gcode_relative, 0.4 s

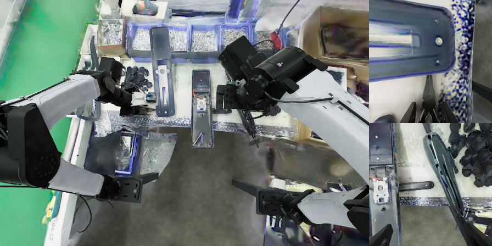R 300 -97 151, 18 -1 -98, 0 -100 1, 94. L 307 232 16, 1 -43 -90, -100 -5 1, 35. Camera 106 28 639, 24 6 -97, 8 -100 -4

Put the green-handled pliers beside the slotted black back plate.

T1 G91 G1 X-0.1 Y0.5 Z0.3 A0.0 B0.0 C0.0 S94.3
T2 G91 G1 X0.0 Y0.0 Z0.0 A0.0 B0.0 C0.0 S36.0
